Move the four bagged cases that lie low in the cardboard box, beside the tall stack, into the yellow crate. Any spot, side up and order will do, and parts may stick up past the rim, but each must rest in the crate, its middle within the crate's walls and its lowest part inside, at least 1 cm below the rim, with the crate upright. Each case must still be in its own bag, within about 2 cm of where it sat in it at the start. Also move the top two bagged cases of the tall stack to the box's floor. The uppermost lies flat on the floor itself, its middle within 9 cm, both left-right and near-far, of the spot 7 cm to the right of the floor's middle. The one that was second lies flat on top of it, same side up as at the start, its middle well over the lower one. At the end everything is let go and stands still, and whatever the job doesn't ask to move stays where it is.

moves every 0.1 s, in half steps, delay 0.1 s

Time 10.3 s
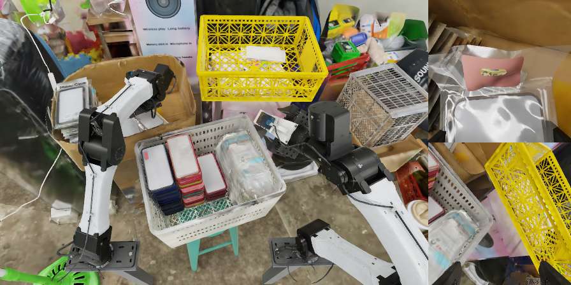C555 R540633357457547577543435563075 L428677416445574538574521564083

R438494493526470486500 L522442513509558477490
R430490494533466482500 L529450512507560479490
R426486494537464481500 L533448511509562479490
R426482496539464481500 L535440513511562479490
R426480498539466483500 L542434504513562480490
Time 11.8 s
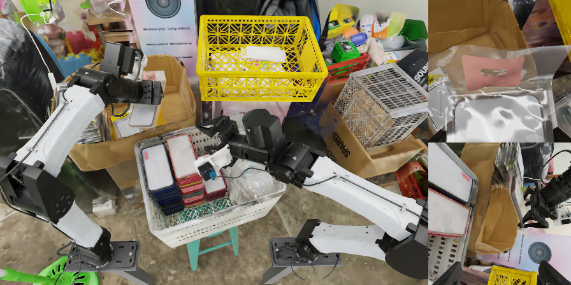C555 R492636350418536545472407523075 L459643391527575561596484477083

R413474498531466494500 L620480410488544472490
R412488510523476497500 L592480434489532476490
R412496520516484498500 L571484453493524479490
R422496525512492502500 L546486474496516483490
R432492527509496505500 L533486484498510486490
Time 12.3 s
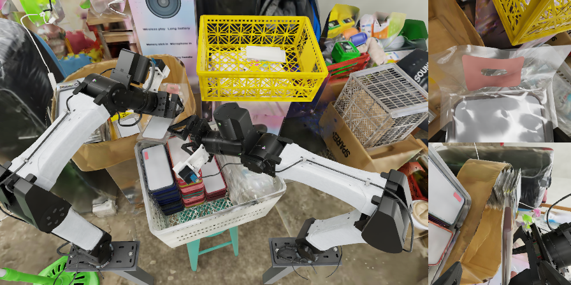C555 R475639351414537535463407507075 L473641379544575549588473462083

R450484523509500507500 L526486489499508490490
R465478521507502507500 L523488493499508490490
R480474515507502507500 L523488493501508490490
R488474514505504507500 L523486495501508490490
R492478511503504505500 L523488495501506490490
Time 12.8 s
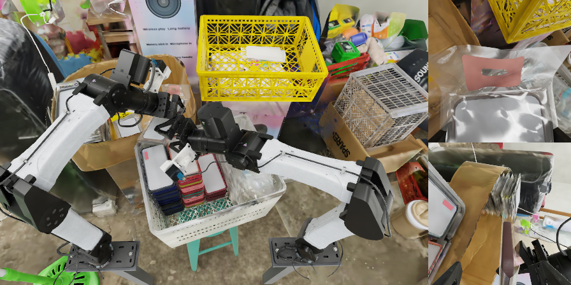C555 R469640353413535534465407505075 L473641379545575548588472461083

R492482511504504503500 L523488495501506492490
R494482511 L523488495501506492490
R494482511 L523488495501506492490
R494484511 L523486497503506492490
R494486511 L521486497503506492490
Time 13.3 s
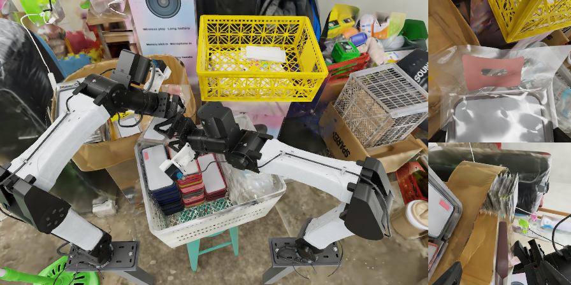C555 R469639353412534534465406504075 L474641378545575548588472462083

R494486511 L521486497503506492490
R494486511 L521486497503506492490
R494486511 L521486497503506492490
R494486511 L521486497503506492490
R494486511 L518486499503506492490
R497490510 L514486502503504492490
R499496506 L510488503503502494490
R499502504 L508490503503502494490
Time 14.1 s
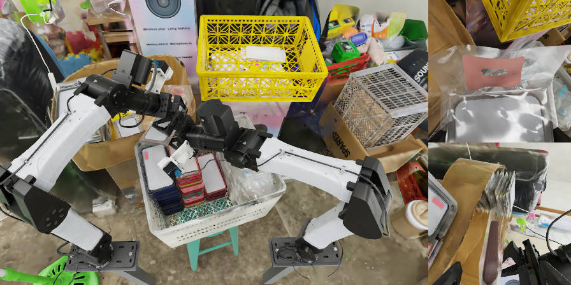C555 R468637354412533535466406504075 L475641378547575547587470460083

L507490505503502494490
L507490505
L505490505
L505492505
L503492505
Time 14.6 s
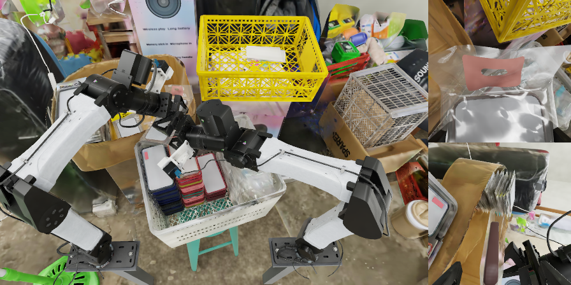C555 R468637354412533535466406504075 L476641378548574547586470459083

L503492505
L503492505
L504492503
L504492503
R502500500500500500460 L504494503
R502500500500500500460 L504492503
R502500500500500500460 L504494503
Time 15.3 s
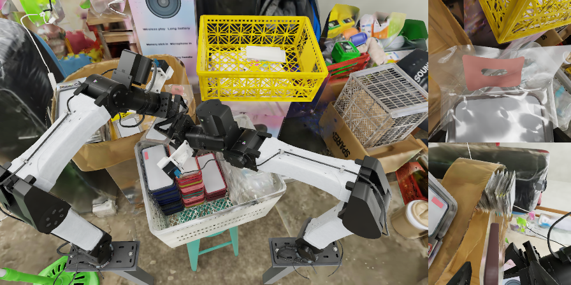C555 R468637354413533536466406504037 L476640378548574547586469459083

R502500500500500500471 L504494503
R500498500500500502480 L502494502
R498488502501500504493 L503498505
R498490500501500504494 L504502503
R498490500501500504494 L504502503
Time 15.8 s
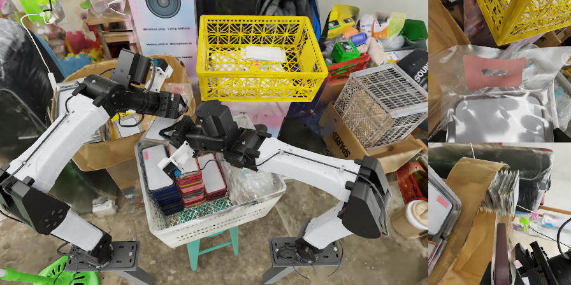C555 R468639354413535536464407505014 L476639378549573548586469459082

R498490500 L504502503
R498490500 L504502503500502500514
R498490500 L504502503500502500512
R498490500 L502502502500500500510
R500494500 L504502503
L502502502
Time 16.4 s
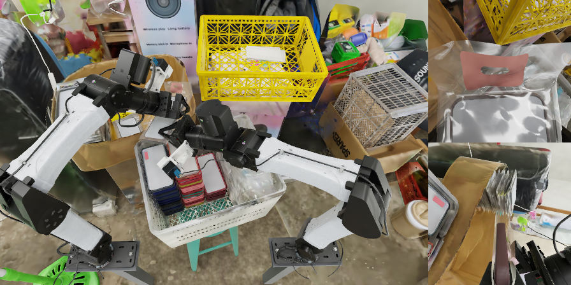C555 R468638355413533536466406504014 L476639378549573548586469459093

L502502502
R507502497 L501498504
R511506495 L499492504
R528510486 L487484506498498502500
R546512476 L477476507495494503500
R569492467498502500490 L458478510490486511500
R582464463498504502490 L439494516484478516500
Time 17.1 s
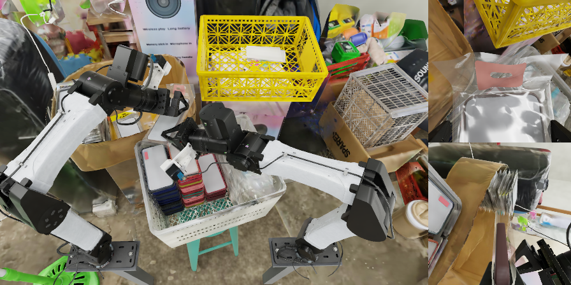C555 R472638352413533536466406503014 L475634377550572549585468459094

R582430477494512501490 L414516520476466525500
R580416493488518498490 L400530518471460530500
R567408524484526498490 L391544517467454534500
R564392545486532500490 L385554516465452535500
R571416573486540498490 L378566519465448533500
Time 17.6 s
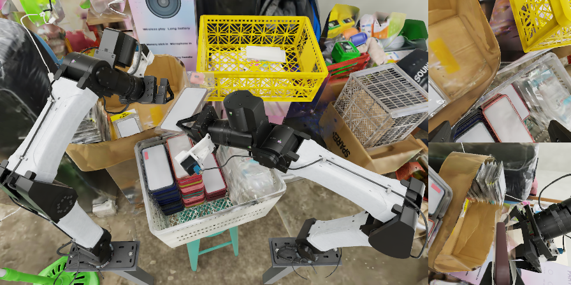C555 R484615352415527545473404507014 L460633382530582549595476482094

R570464593481544491490 L378568521469448532500
R570518619478546485490 L373574527475448531500
R570540631476548483490 L372578534480446529500
R574534636480548485490 L381590542478452525500
R576518632483548490490 L394604548477456523500
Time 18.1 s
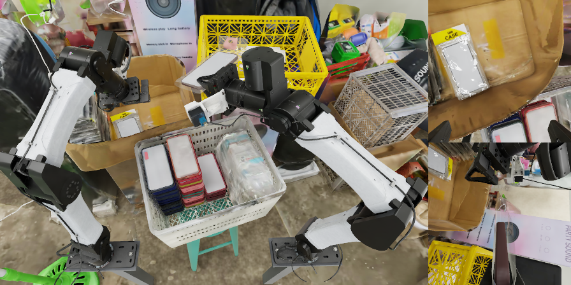C555 R496607373430531564476405519014 L441643386506590543599488511094

R575506628487546492490 L419620557477466517500
R575506626487546492490 L437630560478472511500
R575512626485544492490 L452630554483478506500
R575520626485544492490 L459624549487480504500
R577538624483538492490 L465612535493482505500
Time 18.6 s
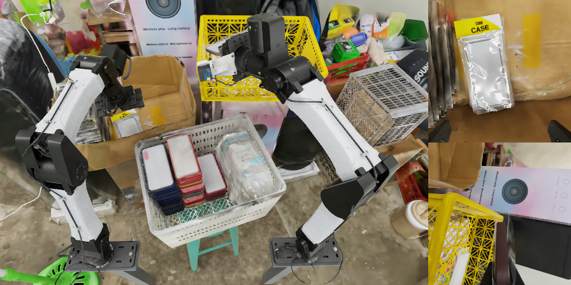C555 R511604404455535582481406530014 L429667395494595529595497531094

R578552620481534493490 L468600528497482506500
R579572616479524493490 L469596518501482506500
R575584614478518495490 L467594516503482507500
R568594605478512495490 L466588513503482507500
R557594599478506495490 L467576516505482507500
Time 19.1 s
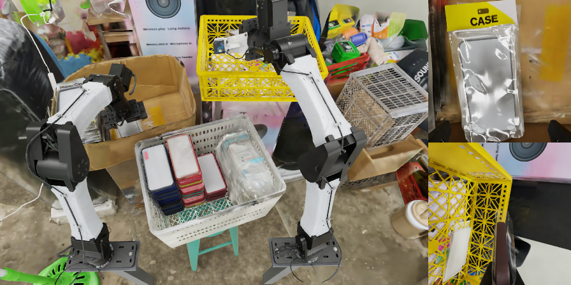C555 R528613430473542587486409540014 L426684397492596527593497538094

R539594580478502495490 L469556516505484509500
R529594567478500495490 L472546512503488508500
R516602547475502494490 L475534509499490508500
R509604536475502494490 L475530503497492508500
R504602527475502494490 L476528497493492507500
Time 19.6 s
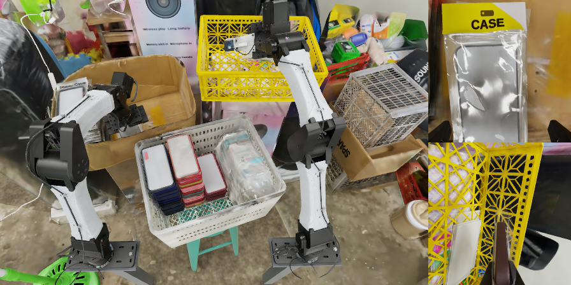C555 R534628445478550584487413548014 L426688400491594532591495541094

R507600521475504494490 L477528495493494507500
R506578515478504495490 L477528493491494509500
R509562509482506496490 L477530491491494509500
R510544501484504498490 L475530490491494509500
R511536495486504498490 L477530491491494507500
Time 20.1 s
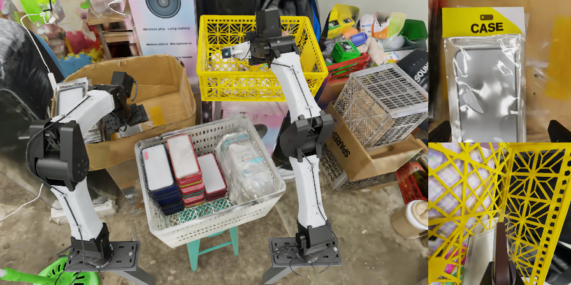C555 R534639449480557580485418555014 L425688400490594533591495542094

R509530493488504498490 L477530491489494507500
R509534493488502498490 L477530489489494507500
R509534493488502498490 L477528489489494507500
R509526493490502499490 L477528489489494507500
R509512493494502499490 L477528489489494507500
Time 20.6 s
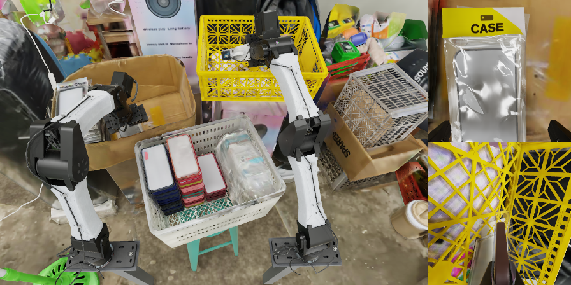C555 R534642449481559579485419557014 L425688400490594533591495542094

R509508493494502499490 L477528489489494507500
R509508493494502499490 L477528489489494507500
R509508493 L479524489491496507500
R509514493494502499490 L487516492493498505500
R509520493492502499490 L495506493
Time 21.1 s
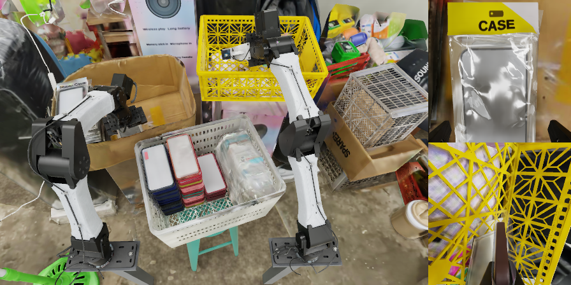C555 R534640449480558579485418556014 L423691400488595530590497544094

R509518493492502499490 L497504495
R509504491 L497504495
R509500491 L499504496
R509500491 L499504496
R509500491 L499504496
R509500491 L499504496
R509500491 L499504496
R509500491 L499504496
R509500491 L499504496
R509500491 L498504498
R509500491
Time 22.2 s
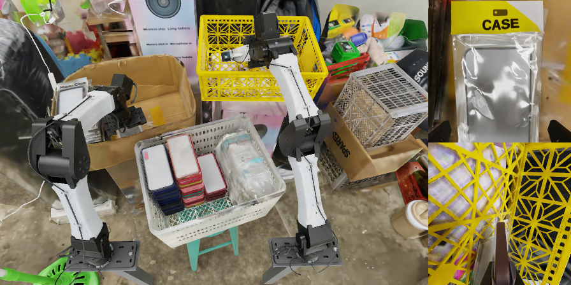C555 R534643449481559578485420557014 L423692399487595529590499544094

R509500491
R509500491
R509500491 L500506498
R509500491 L498508498500498502500
R509500491 L498514498
R509500491 L500516500
R509500491 L501512504
R509500491 L503512508
R509500491 L505512511
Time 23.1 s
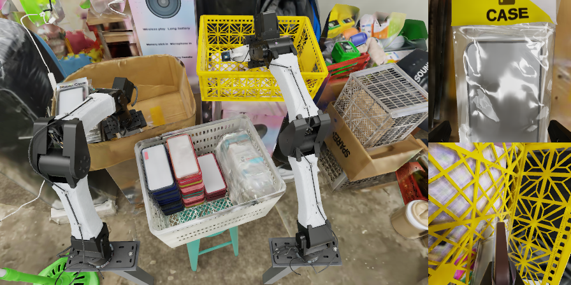C555 R534643449481559578485420557014 L422695398486595527590501545094

R509500491 L505510509
R509500491 L505512509
R509500491 L505512509
R509500491 L505510509
R509500491 L505514509
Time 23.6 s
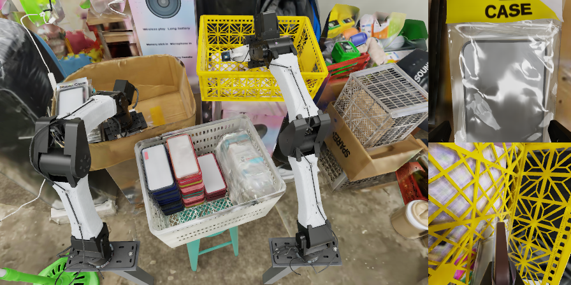C555 R534643449481559578485420557014 L422698398486595527589501545094

R509500491 L505514509
R509500491 L505510509
R509500491 L505506509
R509500491 L505500511
R509500491 L505498511
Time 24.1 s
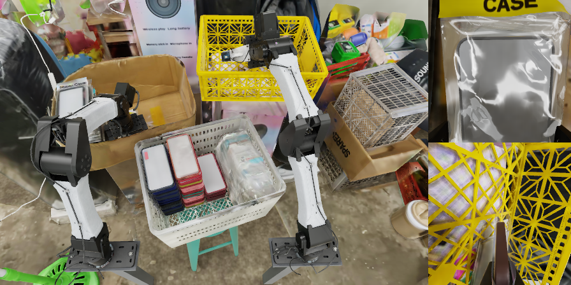C555 R534643449481559578485420557014 L422700398486595527589501545094

R509500491 L505498509
R509500491 L505498507
R509500491 L505498507
R509500491 L505498507
R509500491 L505496507
R509500491 L505498507
R509500491 L503498507
R507500491 L503498507
R509500491 L503498507
R509500491 L505498507
R509500491 L505498507
R509500491 L503498507
R507500491 L503498505
R509500491 L503498505
R509500491 L503498505
R509500491 L503498505
R509500491 L503498505
R509500491 L503498505
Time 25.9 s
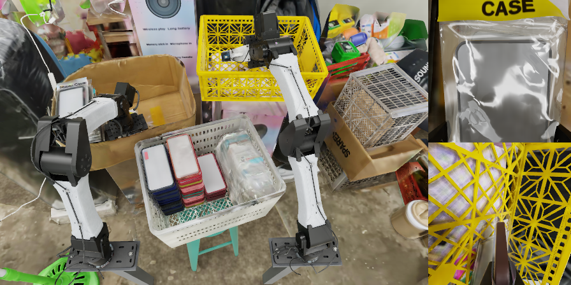C555 R534643449481559578485420557014 L422700399486595528589500545094

R507500491 L504498503
R509500491
R509500491
R509500491
R509500491496502499526 L502500500500500500479
R509500491496502499526 L502500500500500500479
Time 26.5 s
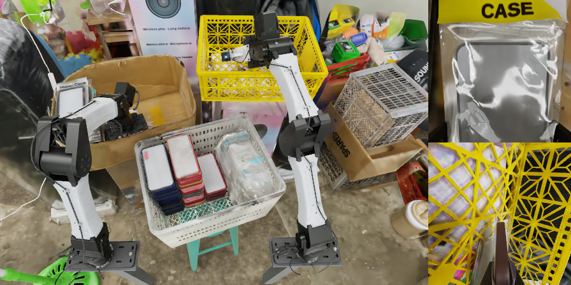C555 R534643449481559578485420557019 L422700399486595528589500545085

R507500491496502499520 L500500500500500500488
R509500491 L500500500500500500491
R507500491 L500500500500500500491
R507500491 L502500500500500500491
R510494487 L502494500
R511488481 L502488500
R513472467 L505468505
R517454454 L509448509500502500490
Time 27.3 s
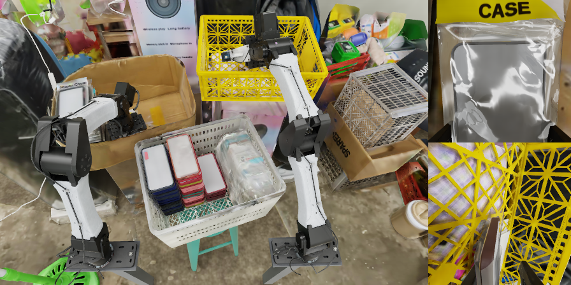C555 R534643449481560578485420558039 L422700399486595528589500546083

R520430432500500502500 L520410519502506500490
R522414418502498502500 L531384525502510500490
R521402406507494505500 L542368520502518502490
R518392404515490506500 L545366508501524504490
R513400395519482509500 L546372486501534506490
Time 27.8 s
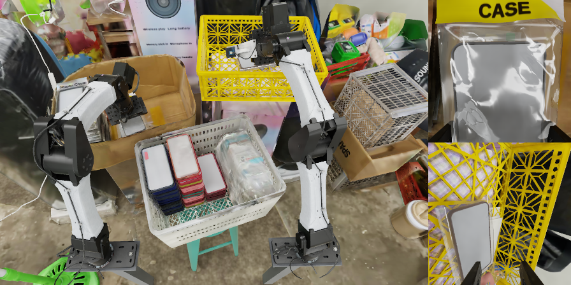C555 R537629437480558579485418556039 L426680406487593535591497542083

R507396394527476510500 L546374472503542507490
R491414390527468510540 L553380453505548505490
R473430389527462510540 L561372440510552499490
R450464382523452509537 L576370418514554490490
R432492377517446508517 L588366405515556482490
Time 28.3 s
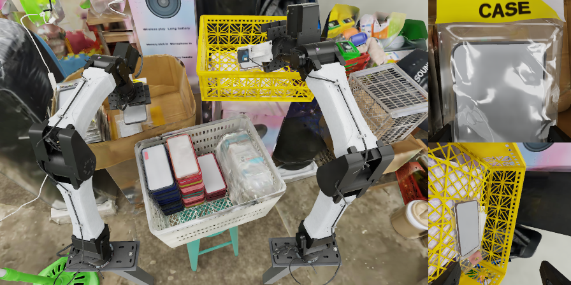C555 R538611412464543583484410539085 L437659401495592540599499517083

R421512376515442508509 L600384395510556475490
R408516376515438508500 L606410390504556472490
R401522383515438506500 L613434387496554471490
R397524388518436504500 L618446381490554468490
R384532403518436503500 L609456386488550470490
